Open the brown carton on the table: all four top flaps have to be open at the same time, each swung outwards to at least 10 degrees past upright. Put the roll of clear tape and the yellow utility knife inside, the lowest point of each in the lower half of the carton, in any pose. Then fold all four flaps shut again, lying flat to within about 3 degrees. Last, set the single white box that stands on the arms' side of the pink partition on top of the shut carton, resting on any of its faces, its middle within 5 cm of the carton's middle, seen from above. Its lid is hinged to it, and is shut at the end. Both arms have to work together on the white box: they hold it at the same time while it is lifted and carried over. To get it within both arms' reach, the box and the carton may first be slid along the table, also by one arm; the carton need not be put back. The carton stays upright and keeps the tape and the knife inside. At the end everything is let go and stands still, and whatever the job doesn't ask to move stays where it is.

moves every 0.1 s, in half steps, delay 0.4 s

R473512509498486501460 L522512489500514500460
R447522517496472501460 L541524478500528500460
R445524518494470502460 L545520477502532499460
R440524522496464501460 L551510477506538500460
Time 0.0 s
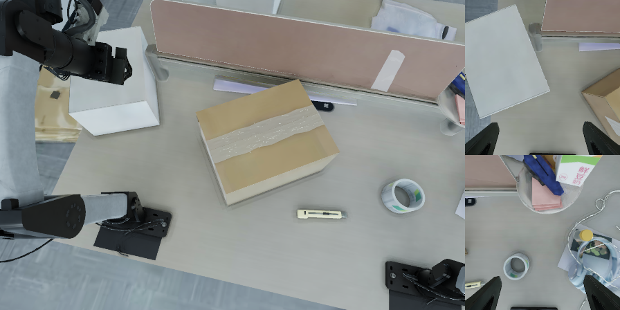C569 R649616299507588547598502481092 L431614342509587549598500482092

R431526527496458501460 L558510477508542499460
R440524522496464501477 L551508481506536498478
R435522521497462503500 L552512479505538496500
R427520522497458503500 L560518476505544496500
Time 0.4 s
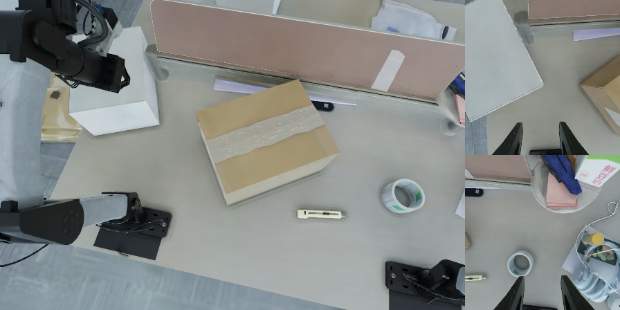C569 R642619301502589545600502492032 L435620339513589543596500472031

R440516517497466503500 L548510478505536496500
R437514521499462503500 L551510477505538496500
R430510523501458502500 L557514475505542496500
R413510529501450504500 L568524469503550497500
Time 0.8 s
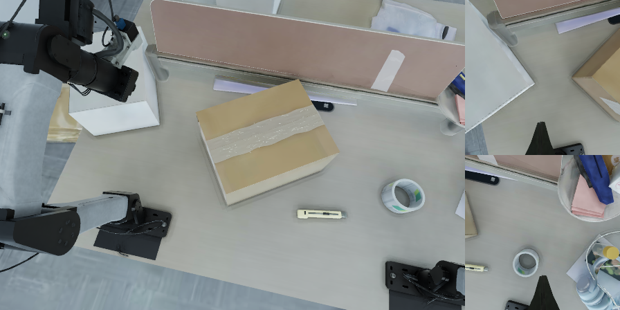C569 R630623304492591542599502514000 L444625335521590538588500453000

R409508532503446503500 L570526471503552497500
R437498525506462504500 L550512479504536494500
R437494525506462504500 L548512480504536494500
R429494528506458504500 L554518480503540495500
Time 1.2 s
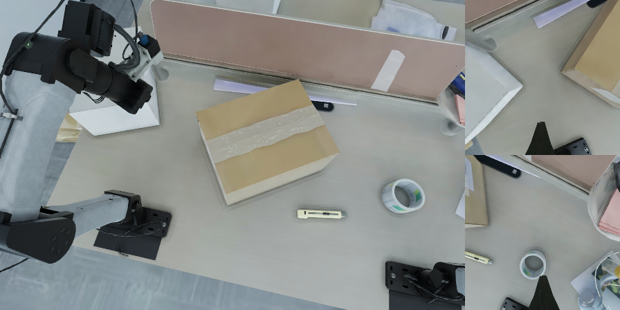C569 R620626307484592536594503534000 L451630331527591532577499436000

R438494522506464504500 L547514483503534495500
R433502522504462505500 L551514481502536493500
R425502522504458505500 L556520479500540494500
R435496521504464507500 L548516480500534494500
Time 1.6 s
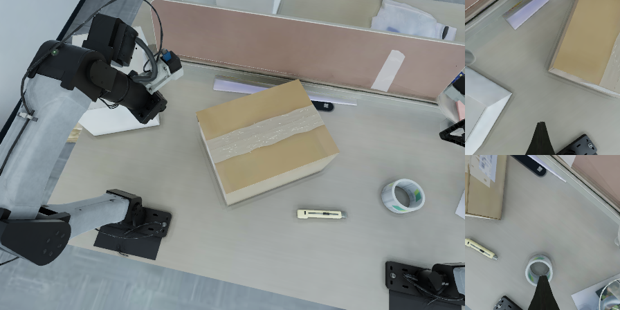C569 R609629310477592530585504552000 L459635328532591525563498423000

R433502520502462506500 L532508489500522494500
R425502522502458506500 L518498496503512495500
R436498517504464507500 L515496499503508495500
R432504516502460506500 L515496499501506496500
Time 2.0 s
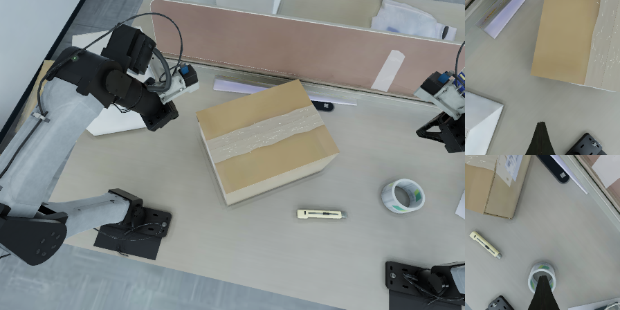C569 R601632312472593524575506565000 L464638325536591519551498414000

R428500517502458508500 L513496500500506494500
R436498517502464508500 L510496499501504496500
R439502514501464508500 L508496499
R444496514502466508500 L504496499
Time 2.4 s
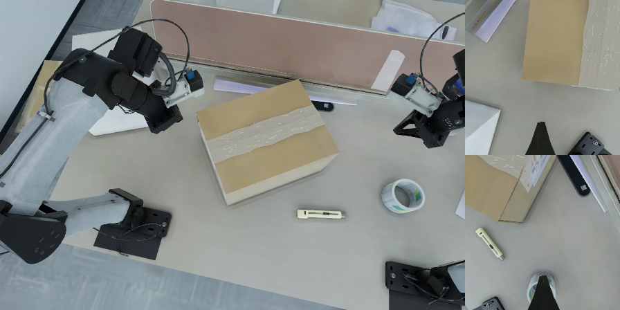C569 R592635315468593517563507578000 L466639324537591517546498411000

R440494516502466508500
R453496509502472508500
R461494509502476508500
R465492507502478508500
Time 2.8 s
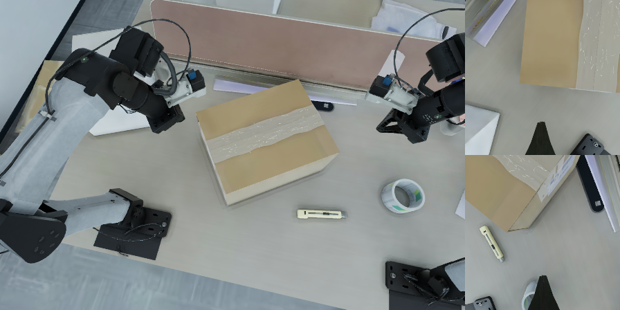C569 R583637317465593510548509587000 L467638324539591516545497410000

R463492508502480508500
R465494507502480508500
R468494506502482508500
R468494506502484508500
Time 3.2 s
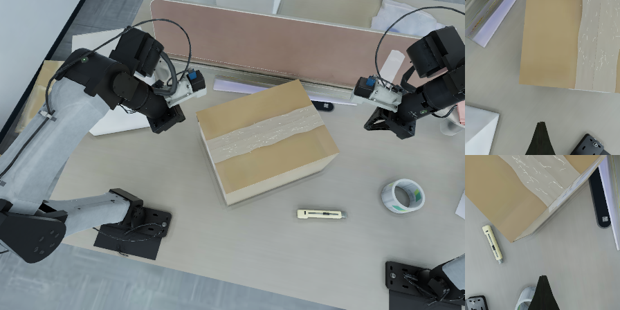C569 R578638319464593505537510592000 L468638324539590516544497410000

R470494506501484508500
R470494504500484506500
R476494504500488506500
R480492502502492508500
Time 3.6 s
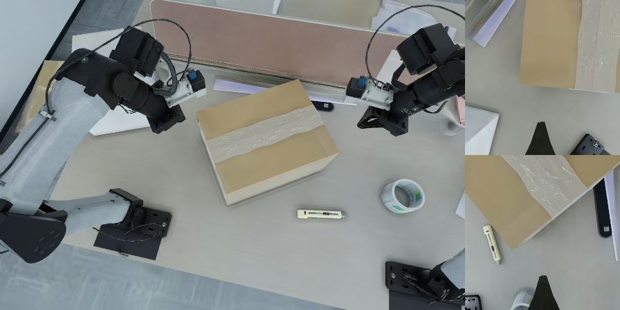C569 R574639320463593502529510595000 L468638324539590516544497410000

R485490501502494508500
R487490500502494506500
R487490500502496506500
R485490501502496506500
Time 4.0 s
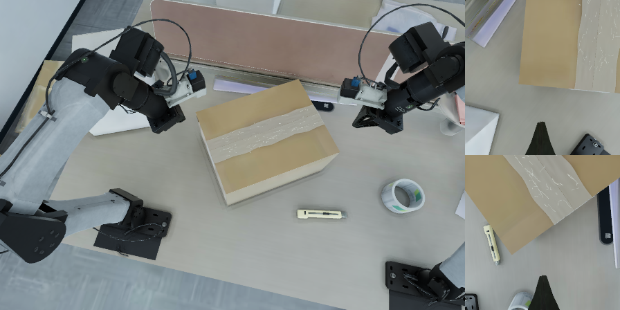C569 R572640321463593500525510596000 L468638324539590516544497410000

R487490500500496506500
R491494499
R496500499
hold
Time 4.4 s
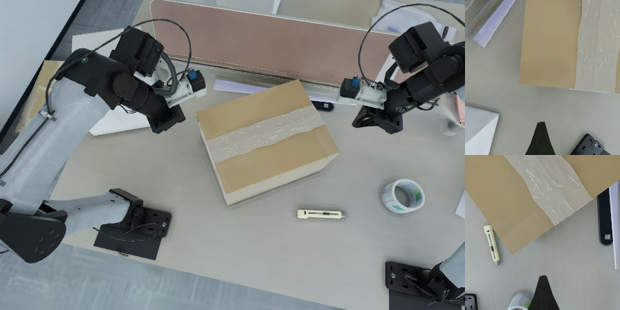C569 R571639321462593500524510597000 L468638324539590516544497410000

hold
hold
hold
hold
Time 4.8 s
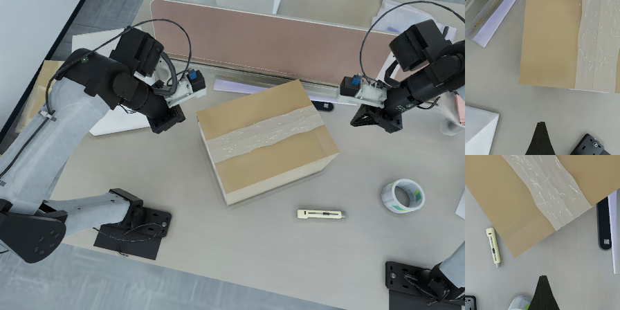C569 R570638321460592499522510597000 L468638324539590516544497410000

hold
R499526498502500499500 L504530505
R498554494 L506558506502502499500
R501558485500500500500 L504568501
R500548475 L504584492491500505500
R496536474507500502500 L510588497493500504500
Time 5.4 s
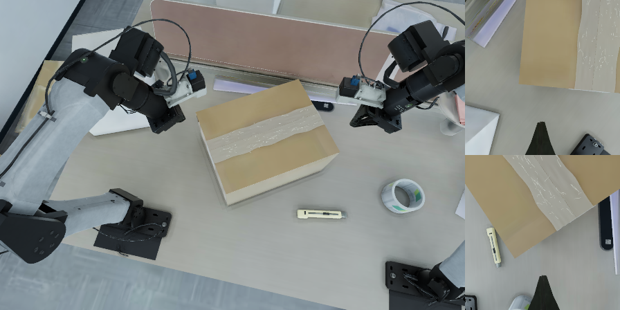C569 R570639321460591499522510597000 L468638324540590517544498410000

R496516476507500502500 L504574494493498504500
R492518475 L504566494491498505500
R487522481 L511564501493498504500
R482514478 L521550506492498502500
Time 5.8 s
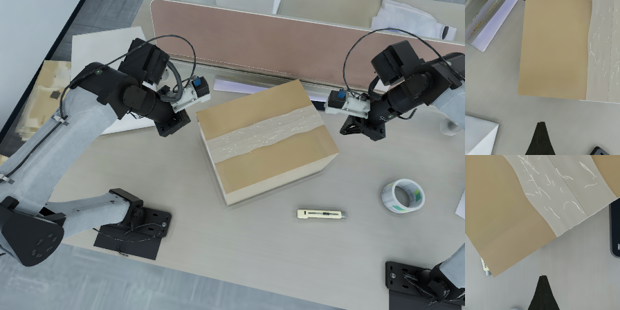C569 R569652322460592498522511597000 L470646326542589519543500410000

R479502475501504502500 L525536506492498502500
R486488458504504505500 L532524519490510503500
R493484439504502507500 L542516532490524501500
R497482421503500503500 L556512543490536501500
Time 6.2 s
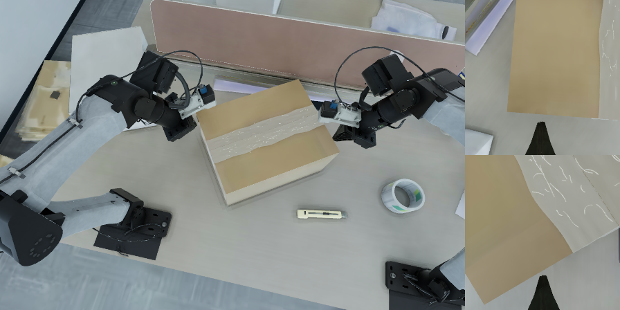C569 R566658319459591498519510598000 L473653327543588520542500409000

R497480421 L561506539492546501500
R500484429505500503500 L565504538493548498500
R501486432507500502500 L569504536495550497500
R502488436506502500500 L572506533495550497500
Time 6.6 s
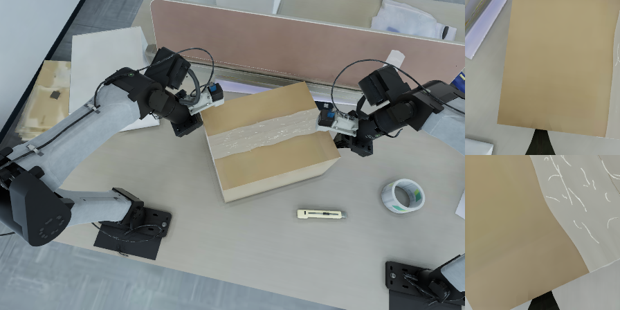C569 R565660314460592499520509598000 L477656332540590516539499408000

R502490436506502500500 L575508530494550500500
R508492460504506499500 L549506520497536497500
R517492482502510499500 L524502509498520492500
R531486498504512499500 L485494505501508496500
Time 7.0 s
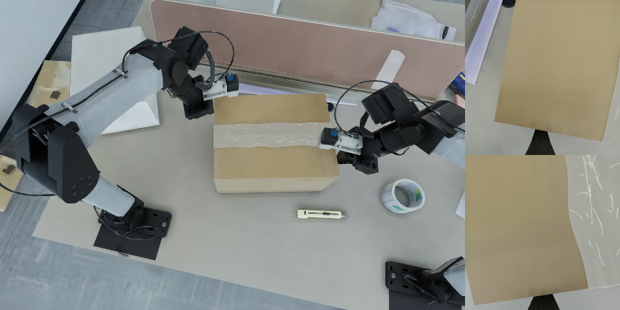C569 R565659302460592499517508598000 L485656341538593505517498401000

R546478500505510496500 L462484512504502499500
R554460497503508497500 L456460508
R554448499503506495500 L457436504504502499500
R535426531510500492500 L477418474507510502500
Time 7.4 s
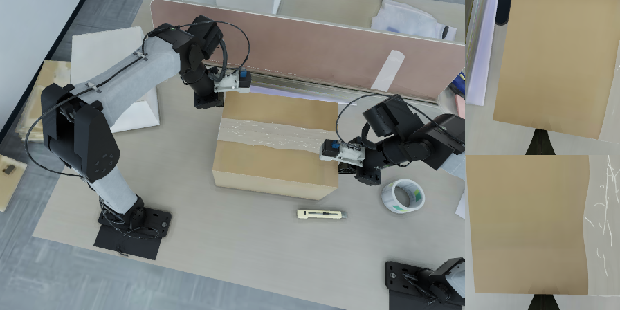C569 R565658297461592500517507598000 L490655344537593501505499400000

R518408561518494492500 L489418449506516506500
R511422585522490491500 L492438431504516511500
R515458584517490486500 L497460432504514511500
R518476574512490486500 L491480442502510512500
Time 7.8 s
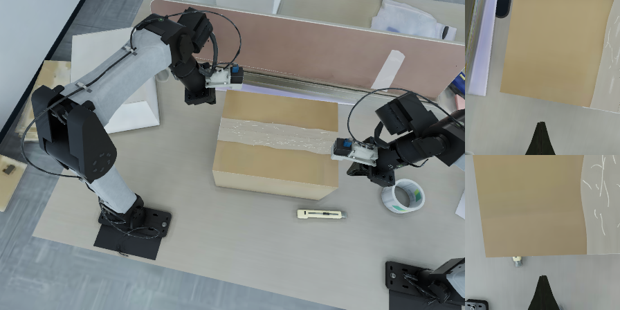C569 R572652296464593496520511597000 L484648344536593500504498400000

R516486549511494488500 L488492464501504510500
R516486543511496490500 L488498470499502509500
R517484539510496491500 L487502468497500509500
R516486541510498491500 L489502466497500509500
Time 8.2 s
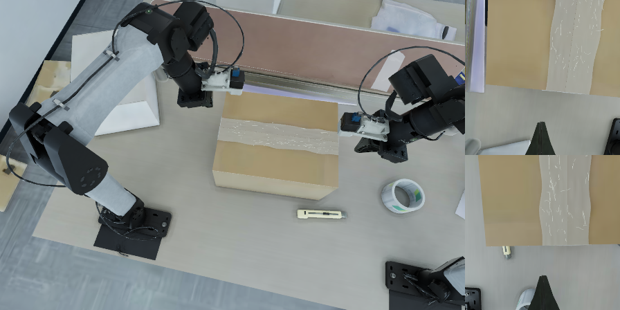C569 R572641308467594501515504599000 L483639332531595498495499400000

R517492539508498491500 L489500468497500509500
R517494532506498492500 L489504472497500509500
R516494529506500492500 L488508477496498508500
R515494527506500492500 L489506478498498507500
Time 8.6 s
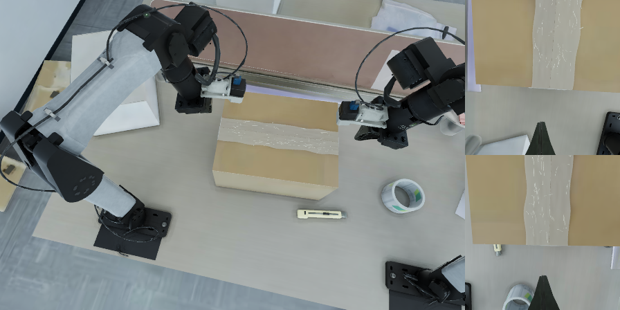C569 R572638313469595503511500599000 L483636328529596498492500400000

R516494524506500492500 L488506477496498508500
R517494526506500492500 L487510475495500510500
R518498522506502494500 L487512481494498508500
R516500518504502494500 L490514489496498508500
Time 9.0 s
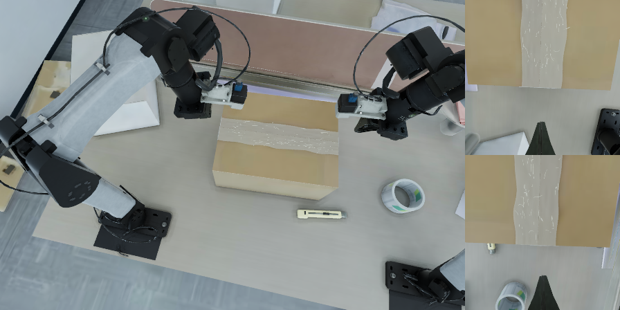C569 R572637317471596503509499600000 L483635324527596498491500400000

R516502511504504494500 L489512493496498506500
R516502511503504495500 L489514493496498506500
R516502510503504495500 L489514493496498506500
R516502510503504495500 L489514493496498506500
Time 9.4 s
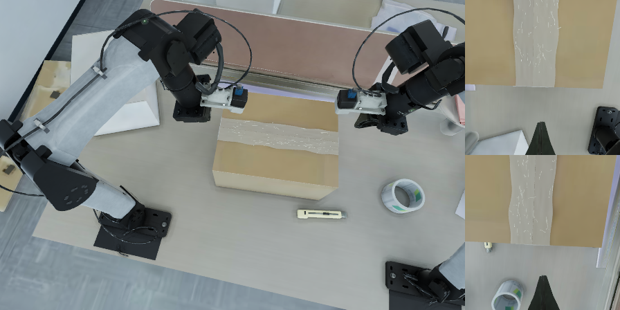C569 R572636319472596504508498600000 L483635322525597497490500400000

R513502508503504495500 L490512495497498505500
R508502506 L494506496
R503500503 L495504497
L497500499
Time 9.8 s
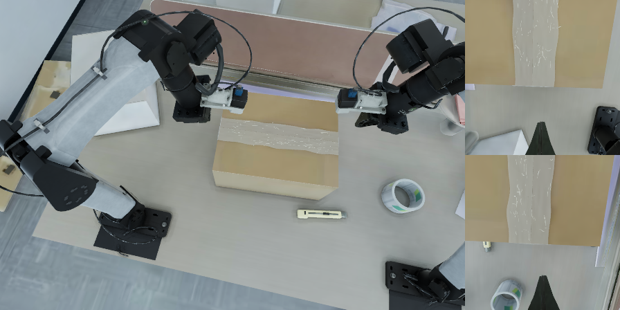C569 R573636319473596505508497600000 L482635322524597497490499400000

hold
hold
hold
R503528497 L497528509
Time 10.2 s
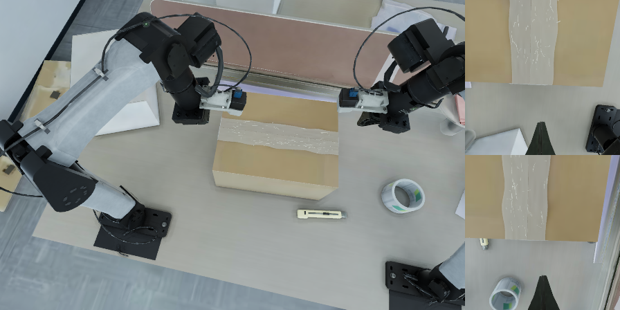C569 R574637320474596506509496600000 L481636321523597496491498400000

R506556492497504499500 L493558517
R511576477491506497500 L493576523501502497500
R510568467491506499500 L492580520
R506556467496506499500 L492580513499508498500
R503556465496504499500 L494578508499510498500
R502534468 L498552507499508498500
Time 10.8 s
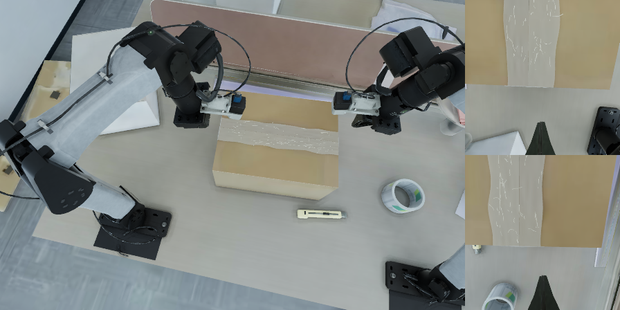C569 R573645322475597505509497600000 L481642322522597496491498400000

R489514478 L513530502497508499500
R472498490 L532518502499508498500
R464492493 L542512505499506496500
R460492494 L544506507499504496500
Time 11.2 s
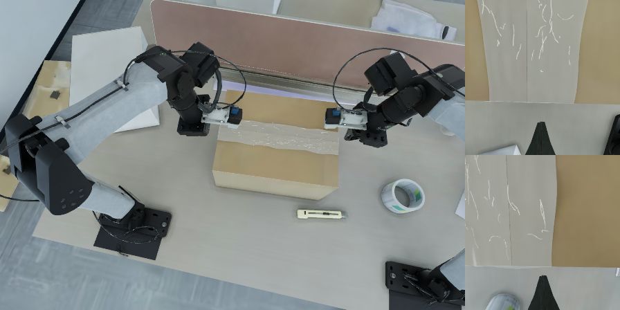C569 R574658319477597501512501599000 L480656323522598496490498401000

R463492497 L541502510
R467496496499500503500 L544496513502500493500
R463496489496496508500 L545492508499502490500
R456494481496494512500 L546492504496504487500
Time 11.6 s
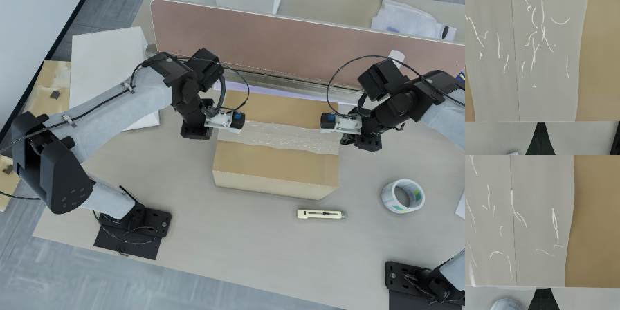C569 R571659318477597502512501599000 L482659322521598494486497401000

R453490478494492515500 L542490501496504487500
R448486475495492516500 L544486498493504485500
R450472476495492516500 L544468498495504485500
R453456480495492516500 L543450496494506483500
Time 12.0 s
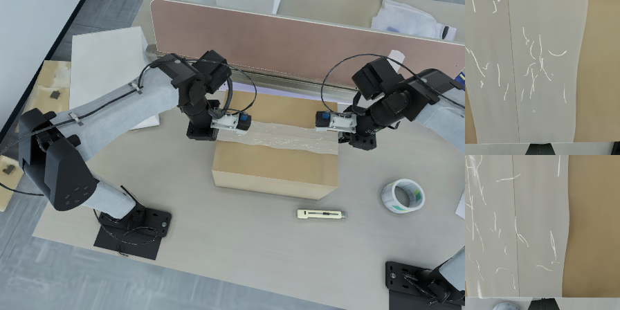C569 R569659319476597502512501599000 L485658322522597495486498401000

R458440487495494518500 L539430498498504480500
R460436494496494520500 L535420499500502475500
R464434499499494528500 L532426494499502471500
R465432501501494535500 L527430491499500465500
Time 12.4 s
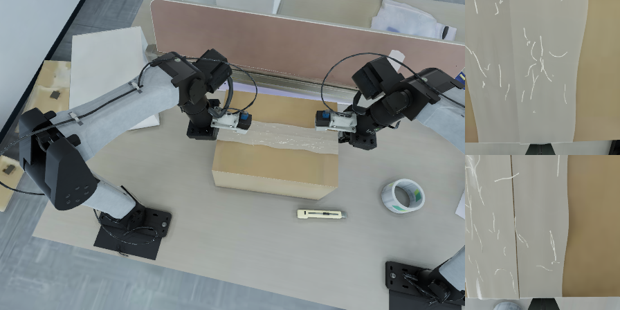C569 R569658319477597502513501599000 L485657322522597494486497401000

R494448496505498540500 L505446503497498459500
R523460488509500541500 L483462514496498457500
R526468477506498532500 L482480514497500465500
R516474472506496536500 L495502504494506464500
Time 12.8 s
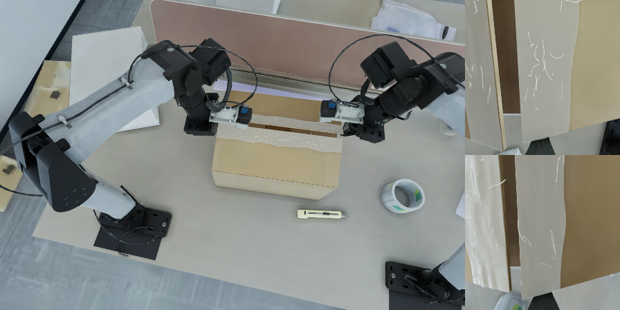C569 R569649320473596502514501599000 L486649321525597495487498401000

R492490475507492548500 L512512498495510453500
R481506468503490554500 L517516494493510446500
R476506466502492558500 L524512490491510442500
R465496465503490560500 L534504487493510439500
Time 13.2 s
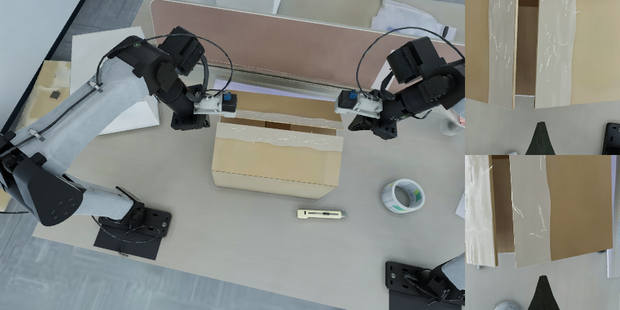C569 R573646322459591508517499599000 L482644323541591496492499400000

R460488463503490560500 L539498485492510437500
R457478464501492561500 L541486484490508438500
R458474463497492562500 L541480484488508439500
R470448472490494545500 L536444474489510453500
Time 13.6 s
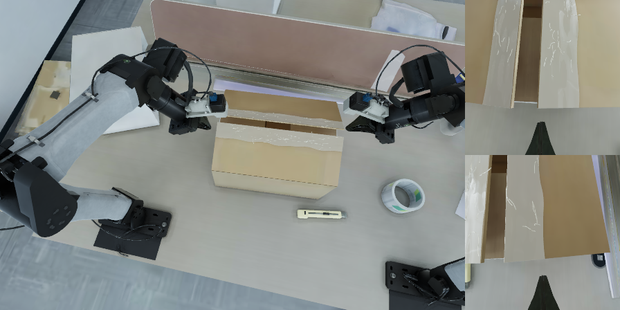C569 R571651324436576514517496599000 L484650323564577494491500400000

R480428479484494528500 L528414463490510470500
R482408510491500518500 L519394449496508480500
R483394545503508516500 L516384446502506487500
R479406551502520512500 L515390438504506488500
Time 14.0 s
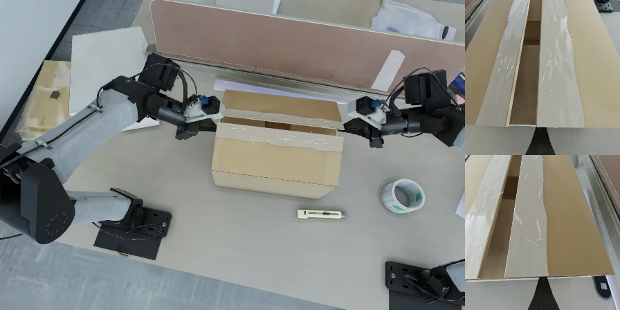C569 R566651324418556516516496599000 L489650322581558492489501401000

R473424545495528510500 L515404438504504492500
R479448551492540507500 L510436436499502498500
R483466556489548506500 L508458434497498503500
R494484559487552504500 L507476437496496506500
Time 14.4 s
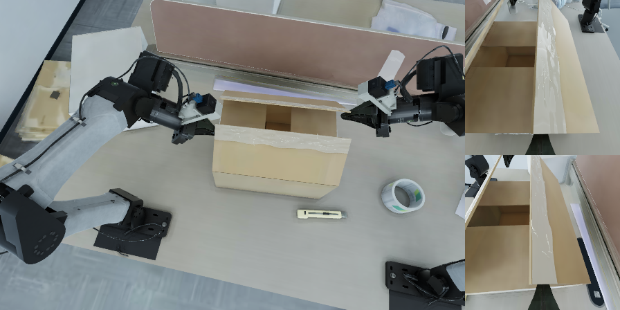C569 R565636330416550519520496598000 L490636313584554489487500401000

R502492556487550504500 L503488444494496508500
R503496547489542504500 L501500460494494508500
R503502541490536503500 L499512471492494509500
R504502537494530502500 L497516478494494508500
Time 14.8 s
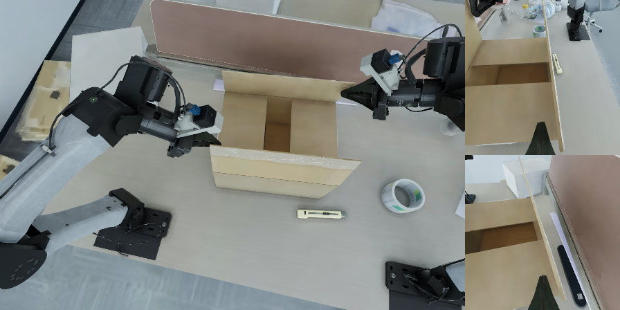C569 R562629340420548537541497591000 L491628300583554487483502401000

R502502531496524501500 L498512482496496506500
R502500525496520501500 L499510485497496505500
R499498521499516503500 L500510487
R496494520501514502500 L501510489
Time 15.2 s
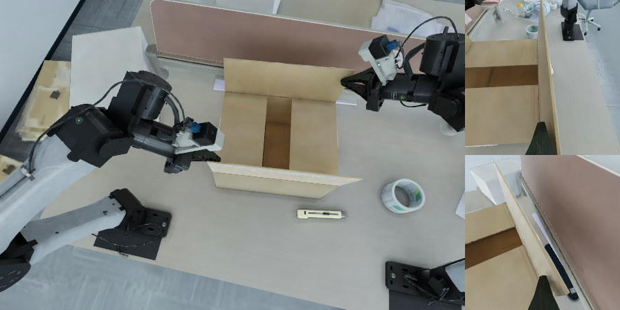C569 R564630347429549550557500582000 L491627292582556487484500401000

R495494518501512502500 L501508491
R494494515501510502500 L504506492
R493494511501508502500 L506504498
R492492507501506502500 L507502502
